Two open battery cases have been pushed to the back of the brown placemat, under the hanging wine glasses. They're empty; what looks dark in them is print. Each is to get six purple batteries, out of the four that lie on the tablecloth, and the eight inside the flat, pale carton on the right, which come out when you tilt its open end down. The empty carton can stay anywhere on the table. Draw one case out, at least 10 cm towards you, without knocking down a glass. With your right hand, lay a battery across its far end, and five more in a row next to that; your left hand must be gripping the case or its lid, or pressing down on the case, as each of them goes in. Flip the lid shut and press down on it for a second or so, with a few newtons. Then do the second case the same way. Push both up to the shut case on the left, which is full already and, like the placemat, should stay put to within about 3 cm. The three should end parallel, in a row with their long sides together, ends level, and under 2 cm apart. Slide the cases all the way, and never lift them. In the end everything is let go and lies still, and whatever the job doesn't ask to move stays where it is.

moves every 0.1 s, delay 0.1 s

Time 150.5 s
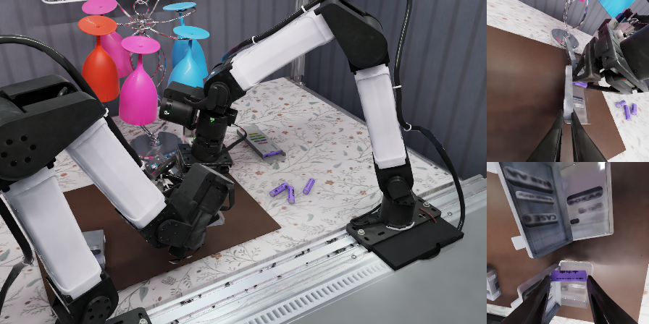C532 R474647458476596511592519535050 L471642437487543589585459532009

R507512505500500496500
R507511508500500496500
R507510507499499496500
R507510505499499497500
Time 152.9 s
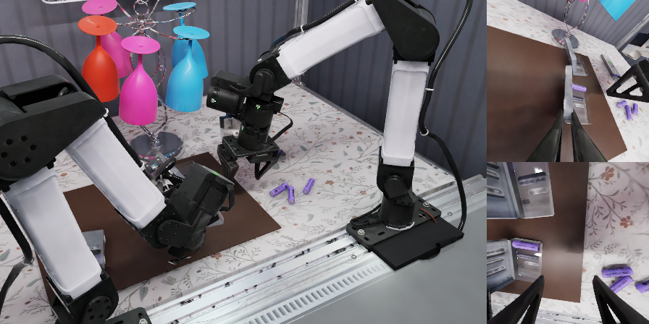C532 R503644463482598509582510556070 L471642437487543589586460532009

R568498513506451494500
R565501515505460495500
R563504515505466496500
R548507511504477497500
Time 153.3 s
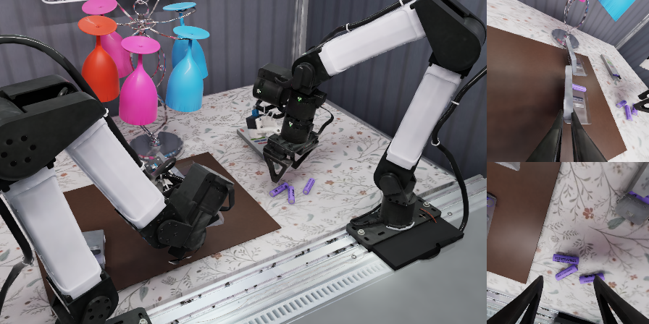C532 R526645470484598509558502581070 L471642437487543589586460532009

R536510506502485498500
R518506501500490499500
R506501499500493500500
R498497499501495502500
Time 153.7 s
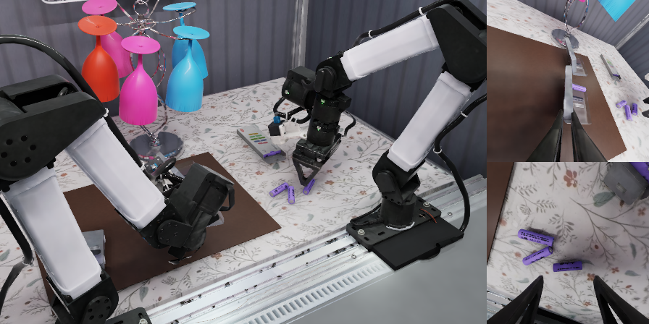C532 R535648472487599508549499587070 L471642437487543589586460532009

R497496498500497502500
R497496498
R498496498
R498497499
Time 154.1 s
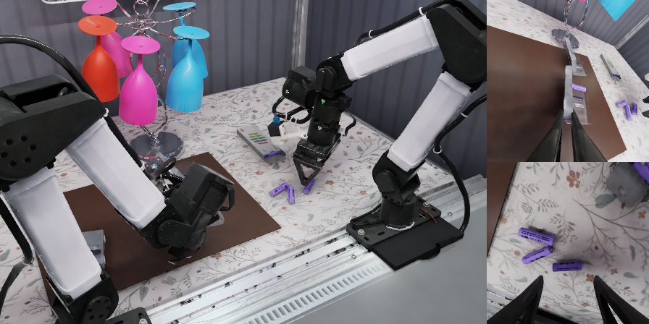C532 R535648472486599508547500588070 L471642437487543589586460532009

R499497499
hold
hold
hold
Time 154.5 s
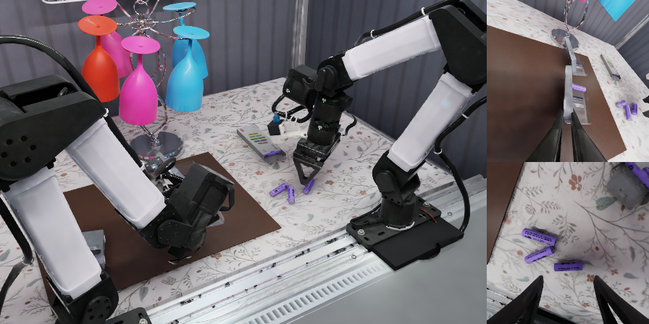C532 R535647472485599508547500588070 L471642437487543589586460532009

hold
hold
hold
hold
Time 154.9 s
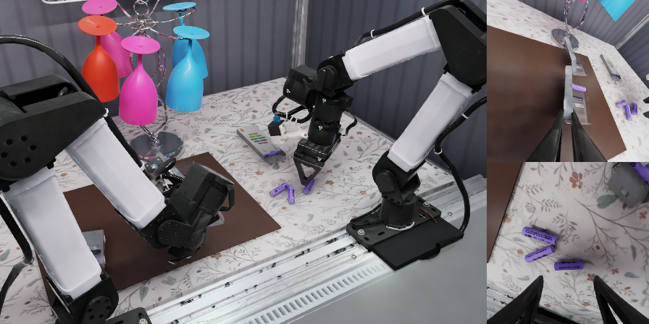C532 R535647472485599507547500588070 L471642437487543589586460532009

R499499501
R499505501501496501500
R500510501501492501500
R498514502501493501500
R498517502501495501500
R500518500
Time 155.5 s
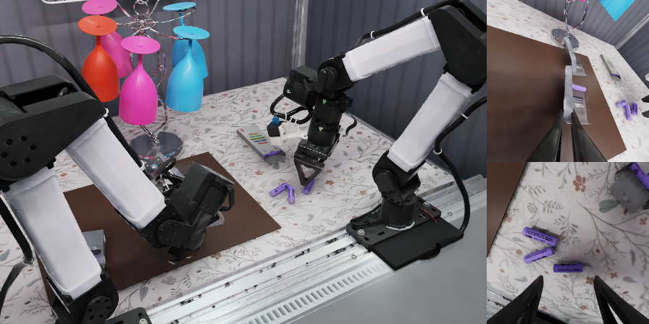C532 R534649472484598508542500591070 L471642437487543589586460532009

R503517498499499499500
R503513498
R503510498
R503508498
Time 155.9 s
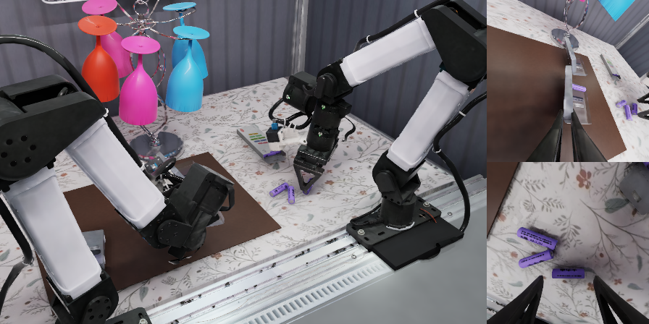C532 R534651472483598508541500591070 L471642437487543589586460532009

R503508498
R504508498
R504508497
R503507498
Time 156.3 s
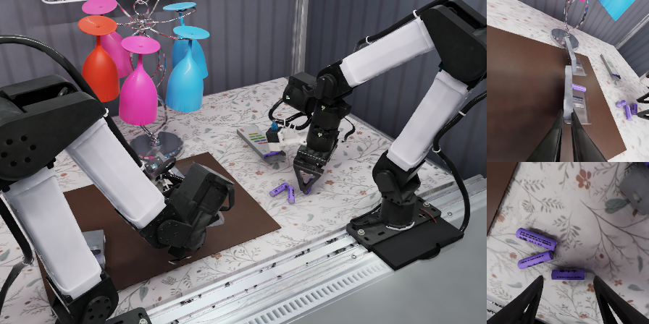C532 R535652472484598507541500591070 L471642437487543589586460532009

R501504499
hold
hold
hold
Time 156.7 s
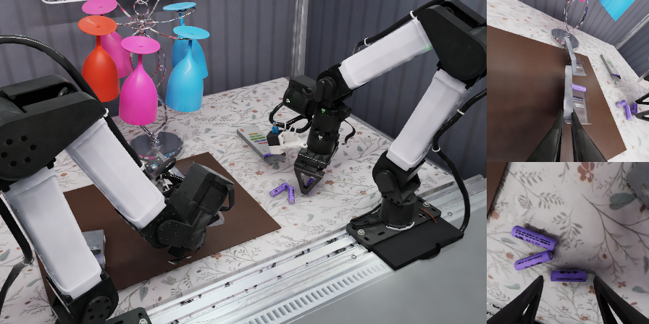C532 R535653472484598507541500591070 L471642437487543589586460532009

hold
R501500499500500500495
R501500499500500500495
R501499499500500500492
R500499500500500500492
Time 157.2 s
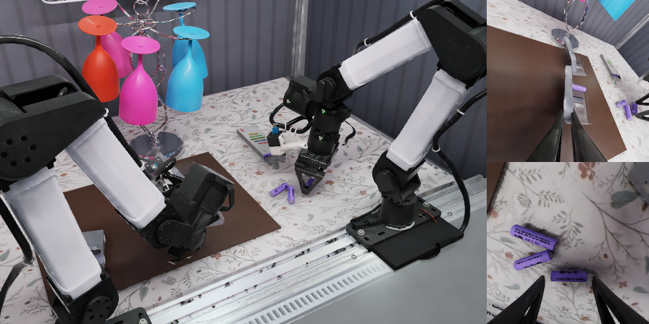C532 R535653472484599507541500591063 L471642437487543589586460532009

R500498500500500500492
R500498500500500500492
R500494500500500500492
R500489500500500500492
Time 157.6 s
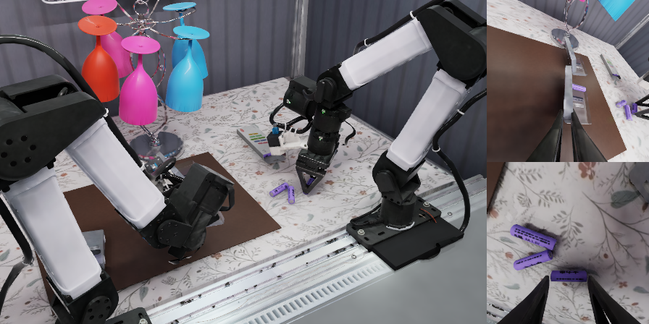C532 R535653471485599506541500591051 L471642437487543589586460532009

R499480501501500500492
R498472502501500501495
R475473495499509503495
R456478486497518503506
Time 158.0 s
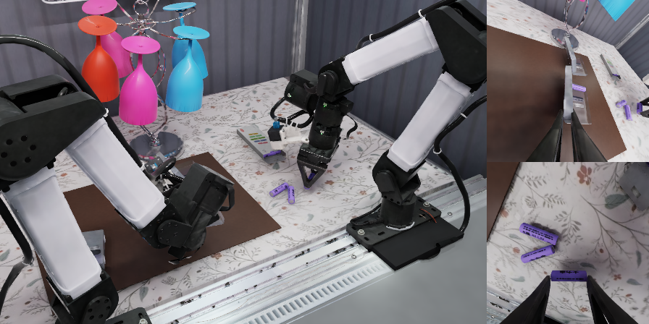C532 R534647472483598508542500591050 L471642437487543589586460532009

R440485479494534504500
R436487482493549505500
R435488486494553505500
R432489487496549506500
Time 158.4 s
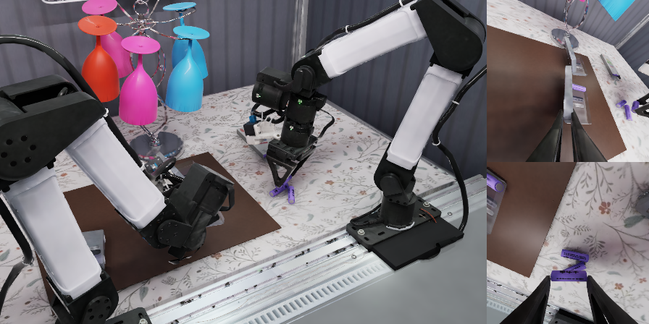C532 R515644463484599504566508575050 L471642437487543589586460532009

R430491486497543506500
R431494484498539506500
R433496485499532506500
R436497486499526506500
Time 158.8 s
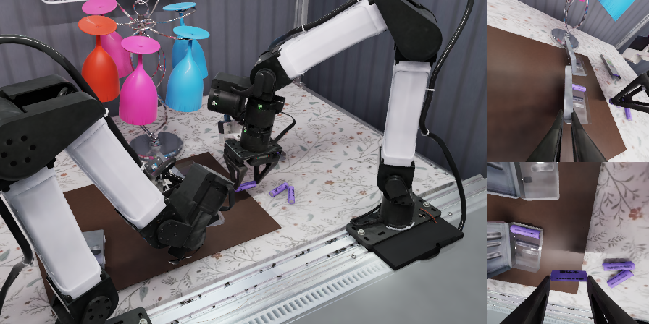C532 R494644456483598504587513548050 L471642437487543589586460532009

R445501491501518505500
R454504495502511504500
R471503499503507503500
R482499502503505503500
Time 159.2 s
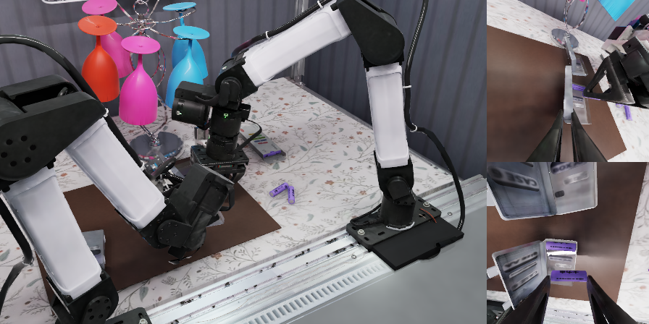C532 R481646452482598504592515537050 L471642437487543589586460532009

R489496504503503503500
R489495504504502503500
R489495504504502503500
R489495504504502503500
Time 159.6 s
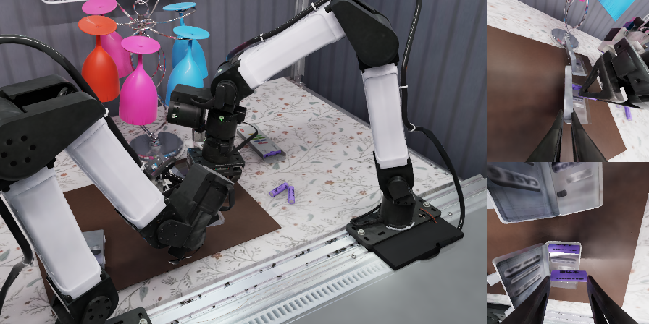C532 R480646452482598505592515536050 L471642437487543589586460532009

R491496503503501502500
R495499501
hold
hold
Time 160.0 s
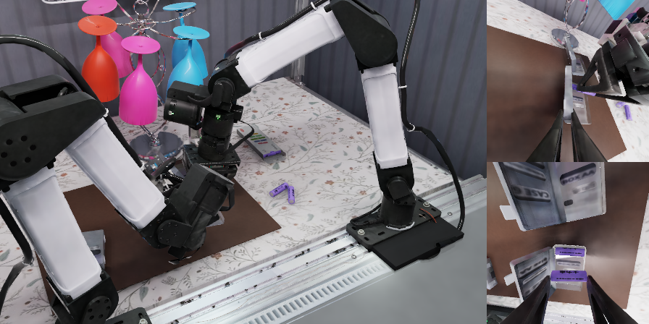C532 R478645453480598508592516535050 L471642437487543589586460532009

hold
hold
R496505502
R492510504500498500500
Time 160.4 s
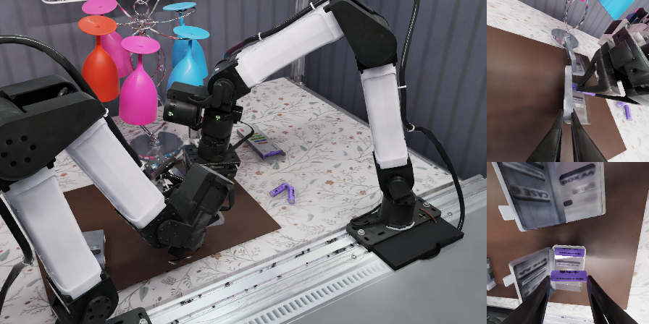C532 R478645453480598508592516535050 L471642437487543589586460532009

R492514504
R494514503500498502500
R497510502
R502509501500499500500
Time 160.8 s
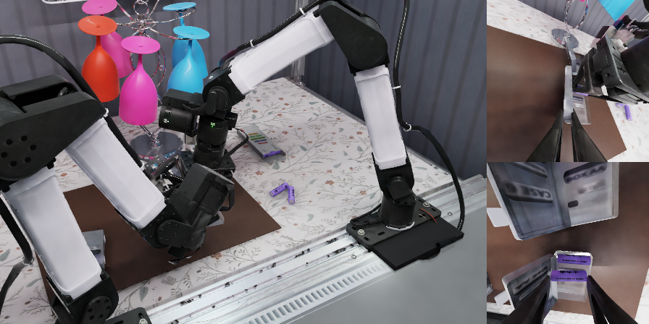C532 R475648453478597508592517536050 L471642437487543589586460532009

R506509502
R508509503499499497500
R507507508
R506505510
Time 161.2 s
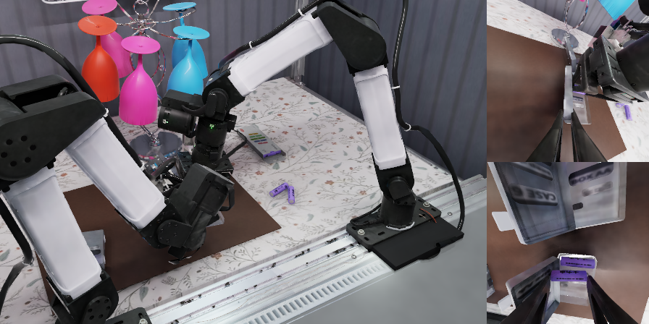C532 R474649454478597508592517536050 L471642437487543589586460532009

R507504510
R507504506
R506503504
R506503504
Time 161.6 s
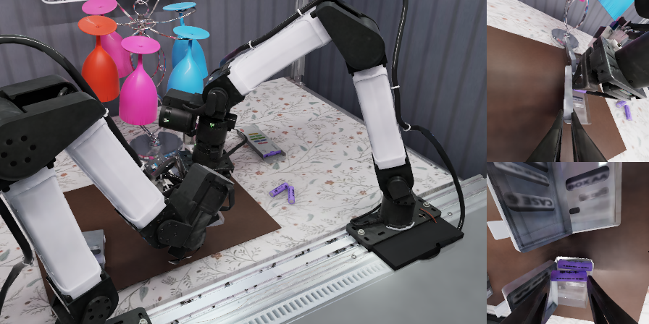C532 R475649455479597508592517536050 L471642437487543589586459532009

R506503504499499499514
R506503504499499499510
R506503504499499499505
R506503501
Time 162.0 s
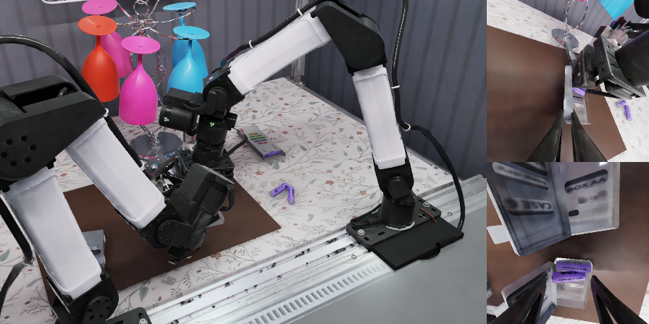C532 R475650457479597509592517536060 L471642437487543589586459532009

R505503499
R503501497
R501499498
R503497499
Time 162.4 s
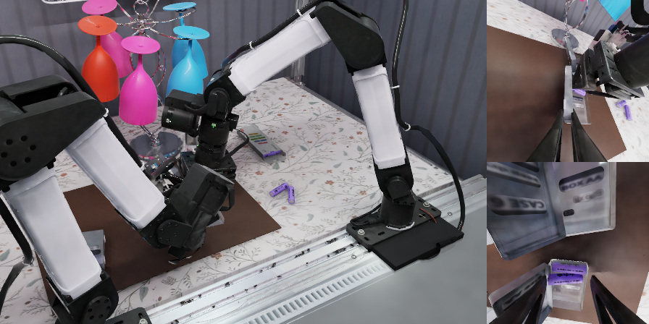C532 R476651456480598507591516537060 L471642437487543589586459532009

R505496500
R508492500
R508486501
R520476503501501500500
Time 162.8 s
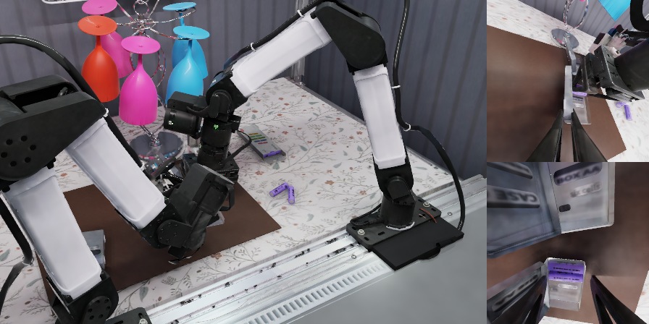C532 R478651456480598507591516537060 L471642437487543589586459532009

R532470505501502499500
R548474511503495496507
R559482516505486494507
R564494520508474491507
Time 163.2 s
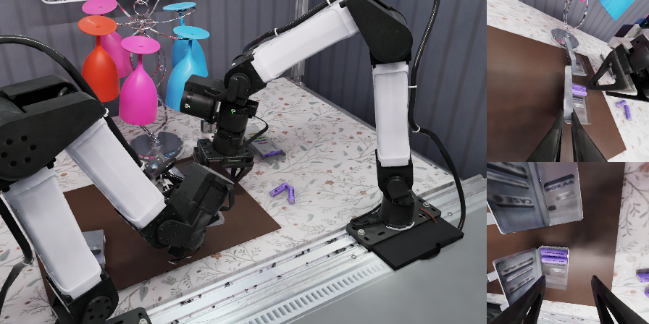C532 R489643459479598508590516540067 L471642437487543589586459532009

R565501521510464489500
R561506520509467490500
R558509519508474491500
R544511515507484494500
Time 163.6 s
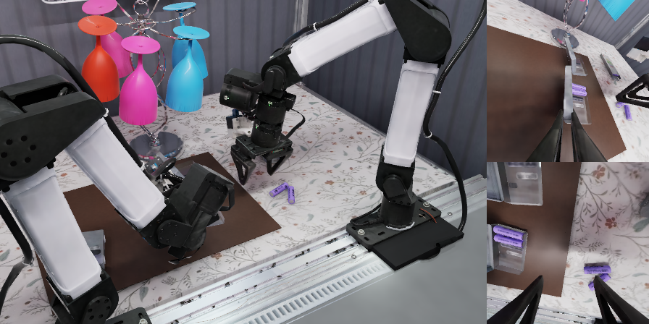C532 R510645465485598509577505563070 L471642437487543589586459532009

R530511512505490496500
R512512509504494499500
R500512508504497502500
R497512506504498502500
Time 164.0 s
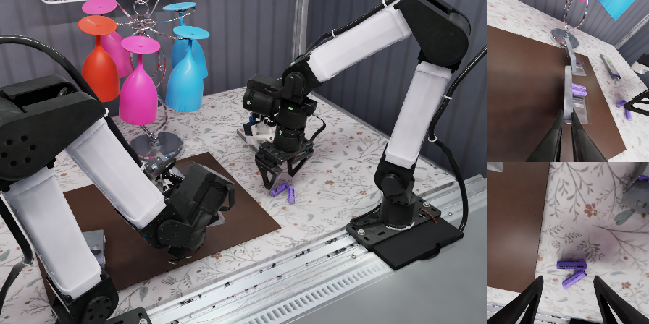C532 R518649467488599511572502569070 L471642437487543589586459532009

R497512505503499501500
R500511503502500499500
R502511502
R503508502
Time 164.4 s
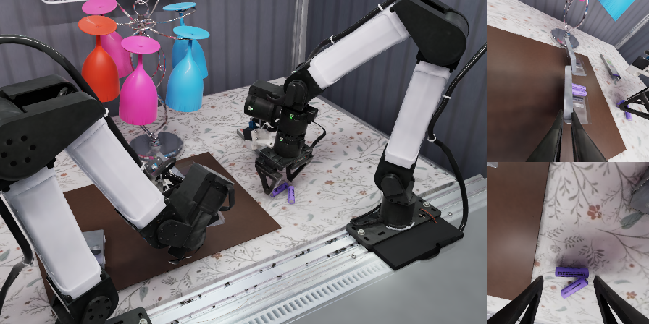C532 R518652467486598511571502570070 L471642437487543589586459532009

R502505502
R501503503
R502503503
R502503502
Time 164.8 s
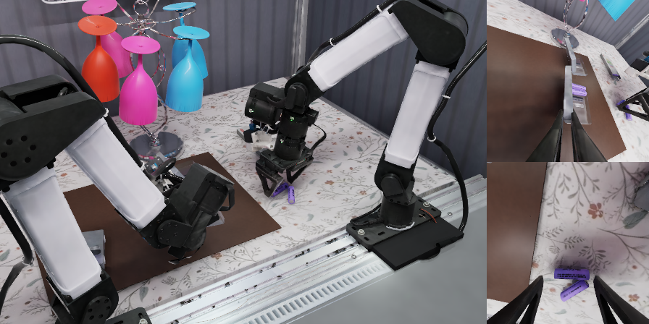C532 R518653467486598512571502570070 L471642437487543589586459532009

R502503502501501497500
R502503502
R501501501
hold
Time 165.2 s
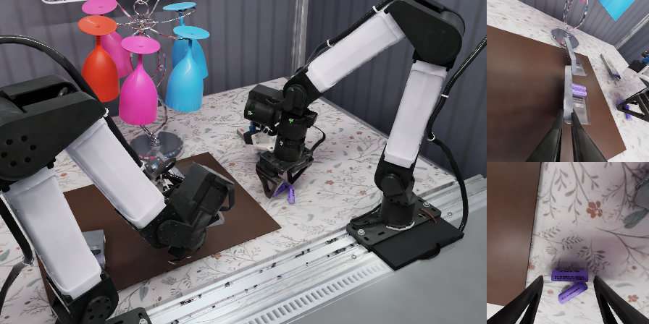C532 R518654468488599512571500570070 L471642437487543589586459532009

hold
hold
hold
hold
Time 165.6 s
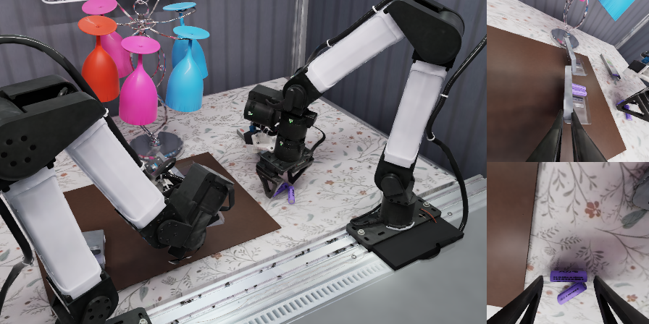C532 R518654468488598513572499570070 L471642437487543589586459532009

hold
R499498500
R499498501
R499498501
